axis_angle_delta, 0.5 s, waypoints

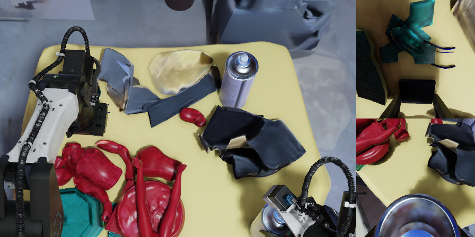R 230 -173 129, 43 48 -76, 73 -68 -2, 67. L 445 225 15, 7 2 -100, -2 -100 -2, 42. Camera 107 8 953, 36 1 -93, 3 -100 0

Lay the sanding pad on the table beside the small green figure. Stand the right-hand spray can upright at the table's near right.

right position: -0.3 0.2 0.0; rotation: 0.53 -0.77 0.35 2.8; gripper: 5.7
left position: 1.2 0.2 0.5; rotation: -0.39 -0.90 0.21 3.1; gripper: 5.4
